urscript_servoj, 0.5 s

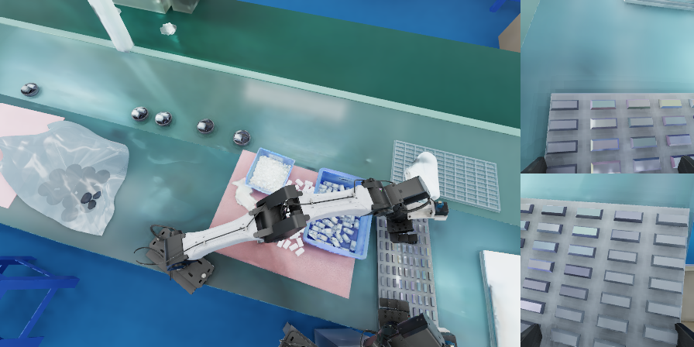R joints -23 59 15 -11 9 30, 212 -351 22, 46 -37 -80, -79 -59 -18, 95. L joints -41 159 143 -31 23 11, 463 -266 38, 22 -71 -67, -90 -41 13, 95. Camera 63 -7 798, 33 24 -91, 59 -81 0
servoj([-0.4043, 1.0216, 0.2680, -0.1999, 0.1615, 0.5209]) # right
rq_move(0) # right
servoj([-0.7199, 2.7673, 2.4921, -0.5392, 0.3958, 0.1962]) # left
rq_move(0) # left

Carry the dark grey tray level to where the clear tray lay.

servoj([-0.3993, 1.0321, 0.2723, -0.2062, 0.1668, 0.5314]) # right
rq_move(1) # right
servoj([-0.7223, 2.7705, 2.4902, -0.5529, 0.3923, 0.1962]) # left
